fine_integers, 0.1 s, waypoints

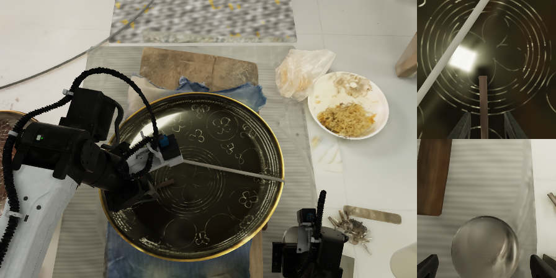R 254 -244 60, 55 -1 -84, -1 -100 0, 93. L 313 70 304, 8 -47 -88, -94 -34 10, 34. Camera 78 -36 942, 46 0 -89, -1 -100 0
25411,-24398,5983,30051,-194,8938,9323,31294,6954,30378,22614,-15463,4885,3378

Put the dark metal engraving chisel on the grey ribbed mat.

26039,-24651,12772,29996,-90,9179,9400,31617,6478,29560,22804,-15510,5643,3342
